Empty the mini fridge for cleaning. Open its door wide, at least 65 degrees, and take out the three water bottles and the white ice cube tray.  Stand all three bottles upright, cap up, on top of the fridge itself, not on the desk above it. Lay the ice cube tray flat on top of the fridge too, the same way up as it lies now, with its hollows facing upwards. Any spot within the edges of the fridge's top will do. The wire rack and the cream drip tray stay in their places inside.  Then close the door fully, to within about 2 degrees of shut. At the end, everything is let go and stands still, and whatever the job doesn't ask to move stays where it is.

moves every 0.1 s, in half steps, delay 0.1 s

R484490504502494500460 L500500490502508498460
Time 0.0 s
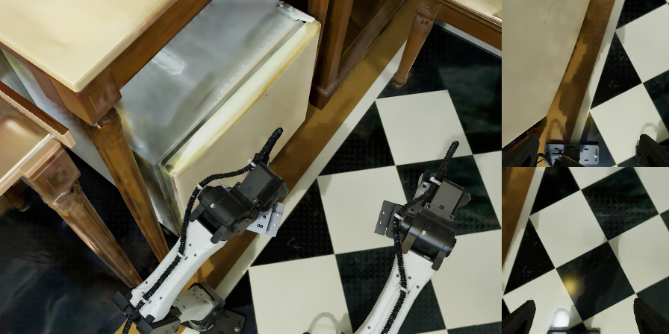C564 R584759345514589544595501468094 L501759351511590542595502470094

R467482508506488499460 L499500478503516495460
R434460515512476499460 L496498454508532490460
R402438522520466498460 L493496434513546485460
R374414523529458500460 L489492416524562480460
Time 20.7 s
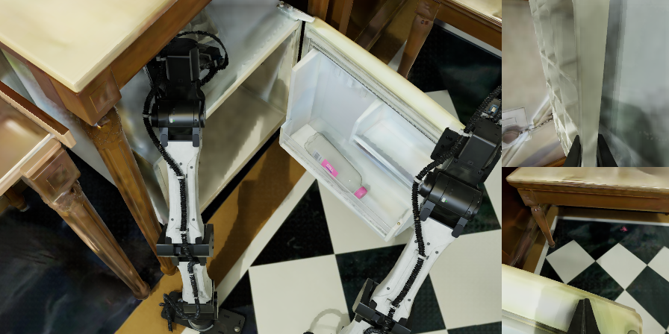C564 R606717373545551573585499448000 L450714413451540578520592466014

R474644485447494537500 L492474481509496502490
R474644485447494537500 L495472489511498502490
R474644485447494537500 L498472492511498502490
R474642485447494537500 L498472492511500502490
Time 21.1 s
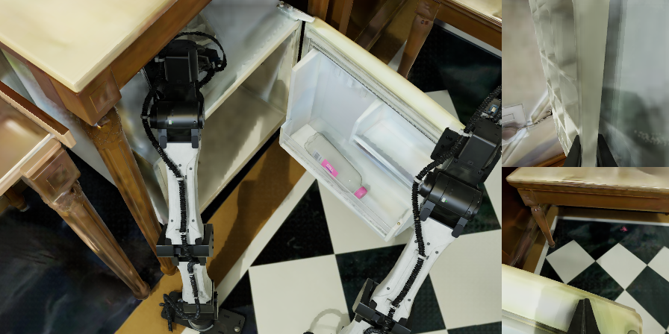C564 R606717373545551573585499448000 L449714411449540576521591465014

R474644485447494537500 L501474494511500502490
R474644485447494537500 L501474494511502502490
R474644485447494537500 L501476496508502500490
R474642485447494537500 L502484502508502500490
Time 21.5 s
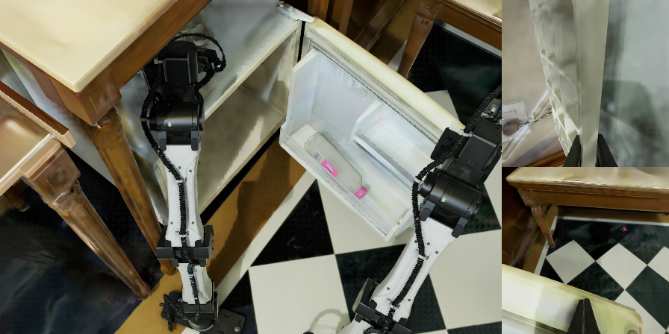C564 R606717373545551573585499448000 L448711409449538577520592468014

R474642485447494537500 L502494508
R474644485447494537500 L502502510
R474646485447494537500 L502504510
R474644485447494537500 L502506508
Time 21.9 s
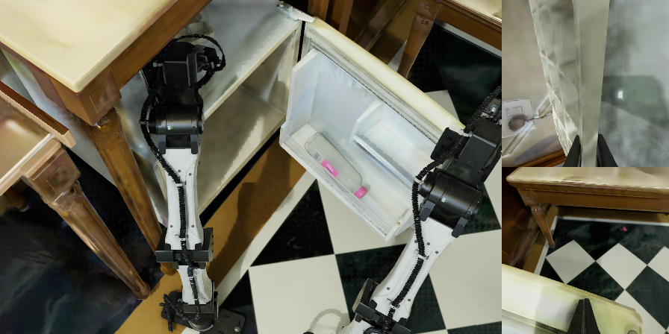C564 R606717373545551573585499448000 L448710410449536578520593471014

R474642485447494537500 L501506506
R474644485447494537500 L501506506
R474644485447494537500 L501506504
R474644485447494537500 L501506504
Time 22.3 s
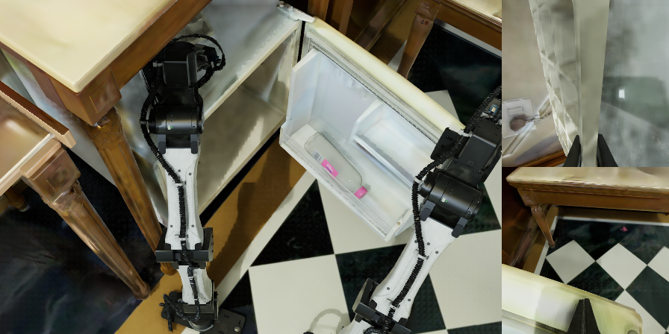C564 R606717373545551573585499448000 L448710410449536578520593471014

R474644485447494537500 L501506504
R474642485447494537500 L501514504496500499490
R474644485447494537500 L501520504493500497490
R474644485447494537500 L501530504491500496490
R474644485447494537500 L502532500490500494490
R474642485447494537500 L502534500490500492519
R474642485447494537500 L503522495492500492519
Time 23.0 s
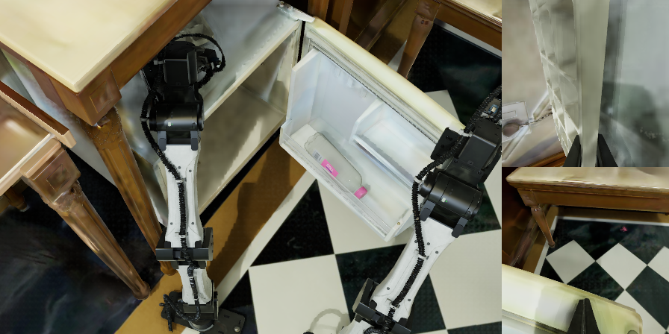C564 R606717373545551573585499448000 L448713411449539577520592467016

R474644485447494537500 L503518493494500491515
R474646485447494537500 L504524491490500492500
R474644485447494537500 L504524491488500494500
R474644485447494537500 L504524491488500494500
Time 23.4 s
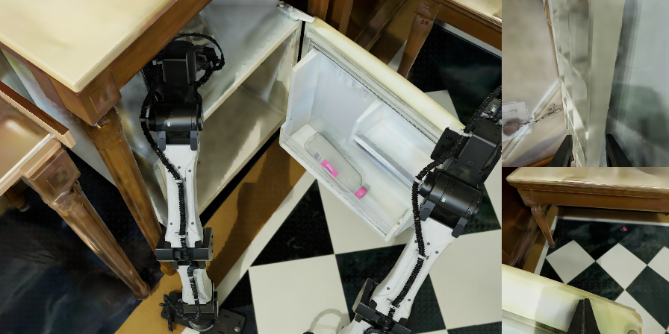C564 R606717373545551573585499448000 L448712411449538577521593469031

R474644485447494537500 L512516479493500495500
R474644485447494537500 L520508469498500500500
R474642485447494537500 L535498457503504503500
R474644485447494537500 L549486444508506506500
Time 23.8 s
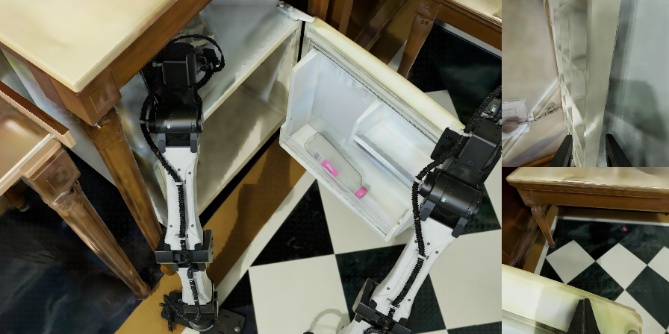C564 R606717373545551573585499448000 L449712408450538578522593469031

R474644485447494537500 L583470448515522501500
R474644485447494537500 L604454460521534495500
R474642485447494537500 L629446464526552488500
R474642485447494537500 L648450464525564482500
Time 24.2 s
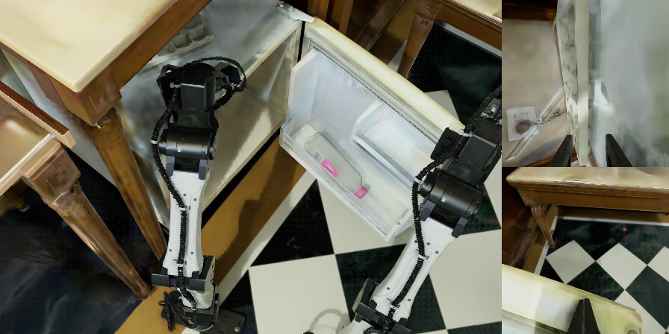C564 R606717373545551573585499448000 L464707400464532588518595473031

R474644485447494537500 L665478467514576480500
R474646485447494537500 L673500469504582483500
R474644485447494537500 L665550479488580492468
R474644485447494537500 L659584486476578503468
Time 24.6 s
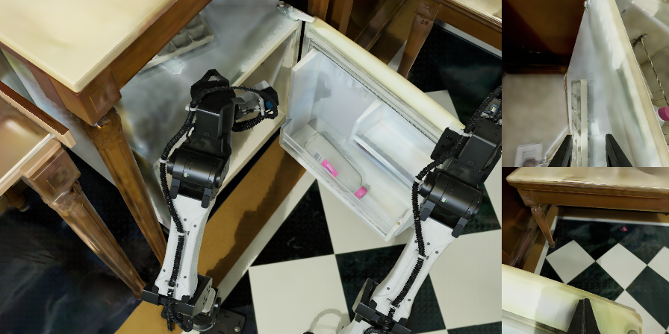C564 R606717373545551573585499448000 L488706395503530595515594470011

R474644485447494537500 L644614492468572513489
R474644485447494537500 L634624492468570520500
R474644485447494537500 L625636492468566522500
R474644485447494537500 L621644493468564524500
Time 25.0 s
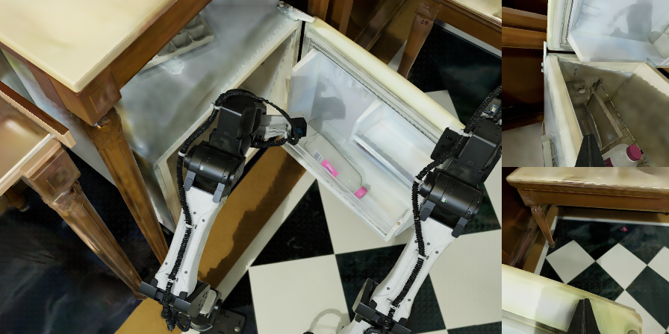C564 R606717373545551573585499448000 L507725394530548583496587451000

R474642485447494537500 L620650495470564521500
R474642485447494537500 L616650498472562521500
R474644485447494537500 L614650497475562518500
R474646485447494537500 L613648493477560516500
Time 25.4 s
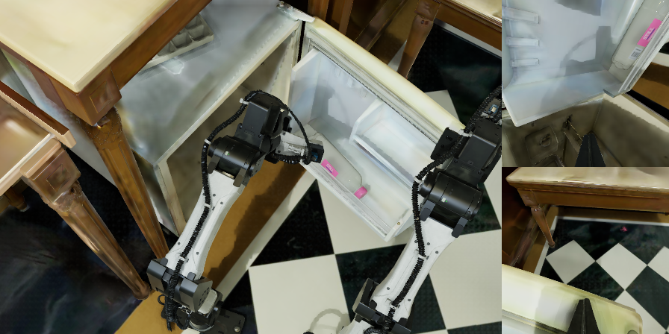C564 R606717373545551573585499448000 L522748394544565562473575440000

R474644485447494537500 L610650489480558511500
R474644485447494537500 L610650487481556508500
R474644485447494537500 L600640488487550505500
R474642485447494537500 L594626489490546500500
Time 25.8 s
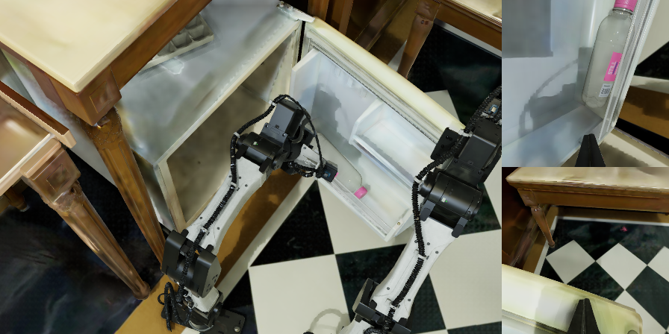C564 R606717373545551573585499448000 L536771394552575541454565440000

R474642485447494537500 L572608494494534499500
R474644485447494537500 L557596497494524501500
R474646485447494537500 L541582499497516503500
R474644485447494537500 L534576498495514503500
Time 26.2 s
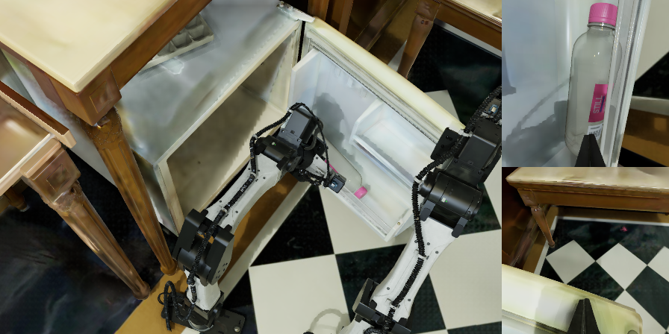C564 R606717373545551573585499448000 L544785395555576534448563443000

R474642485447494537500 L525558492495512503500
R474644485447494537500 L518542490497510503500
R474644485447494537500 L525534492495510503500
R474644485447494537500 L535532502493510504500
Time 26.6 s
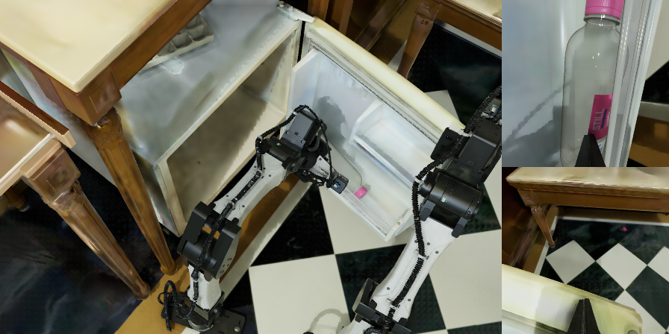C564 R606717373545551573585499448000 L546789397556576534448564444000

R474644485447494537500 L546532512493510504500
R474642485447494537500 L551530517493510504500
R474644485447494537500 L536534504491508506500
R474644485447494537500 L523536491491508506500
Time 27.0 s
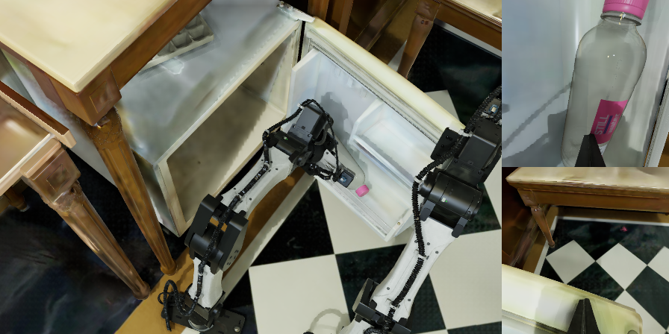C564 R606717373545551573585499448000 L552788402558574534448566446000

R474644485447494537500 L510522481490506509500
R474642485447494537500 L508502480491506506500
R474642485447494537500 L502480475491506506500
R474644485447494537500 L497466468491506506500
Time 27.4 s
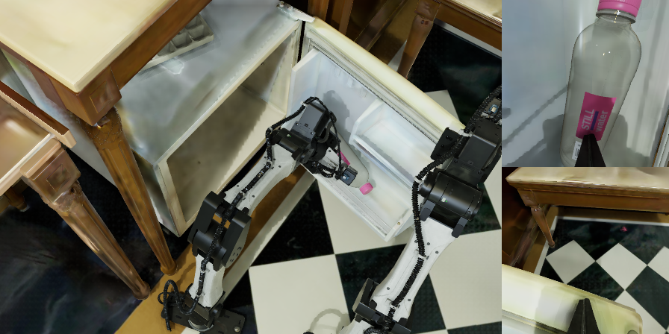C564 R606717373545551573585499448000 L552787403558574534448565446000

R474646485447494537500 L478478450492506508500
R474644485447494537500 L460494433490506509500
R474644485447494537500 L463526439491506506500
R474642485447494537500 L475552452491506506500
